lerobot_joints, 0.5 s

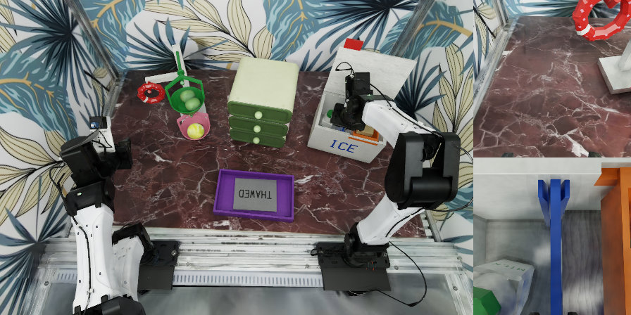R joints 1 98 69 -32 9 17, 417 -328 105, 46 -15 -88, -31 -95 0, 16. L joints 22 37 32 -24 14 8, 266 364 210, 87 8 -48, 8 -100 -2, 45. Camera -127 11 844, 48 3 -88, 1 -100 -2
{"right_j1.pos": 0.7, "right_j2.pos": 98.2, "right_j3.pos": 68.9, "right_j4.pos": -32.0, "right_j5.pos": 8.6, "right_j6.pos": 16.8, "right_grip.pos": 18, "left_j1.pos": 21.8, "left_j2.pos": 37.0, "left_j3.pos": 32.3, "left_j4.pos": -23.5, "left_j5.pos": 13.8, "left_j6.pos": 8.1, "left_grip.pos": 50}

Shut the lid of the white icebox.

{"right_j1.pos": 2.8, "right_j2.pos": 91.3, "right_j3.pos": 73.9, "right_j4.pos": -40.5, "right_j5.pos": 12.5, "right_j6.pos": 18.3, "right_grip.pos": 19, "left_j1.pos": 21.8, "left_j2.pos": 37.0, "left_j3.pos": 32.3, "left_j4.pos": -23.5, "left_j5.pos": 13.8, "left_j6.pos": 8.1, "left_grip.pos": 51}
